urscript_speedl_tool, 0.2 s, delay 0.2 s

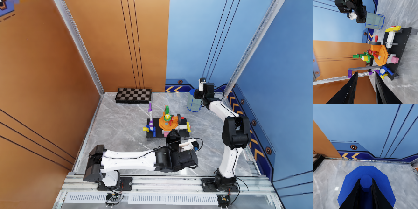R 307 701 718, -7 46 88, 100 1 7, 22. L 85 622 319, 13 31 94, 10 94 -33, 37. Camera 897, -1 77 64, 100 1 0

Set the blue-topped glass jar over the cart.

speedl(in_tool([0.144, -0.160, -0.138, 0.35, 0.04, -0.11]), a=5) # right
rq_move(255) # right
speedl(in_tool([0.000, 0.000, 0.000, 0.00, 0.00, 0.00]), a=5) # left
rq_move(156) # left
